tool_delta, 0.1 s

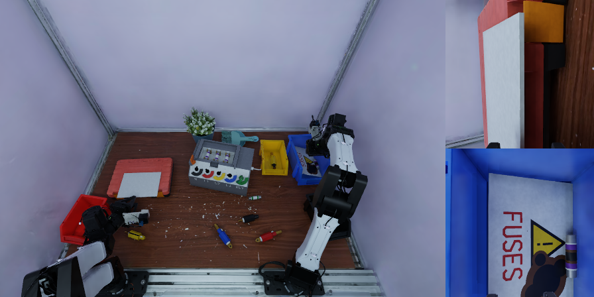R 389 738 598, -4 89 46, 100 1 6, 31. L -376 809 392, 26 40 88, 1 91 -41, 35. Camera 877, -1 77 64, 100 1 0

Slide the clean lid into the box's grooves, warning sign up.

R500500500500500500501 L496492507503497501499
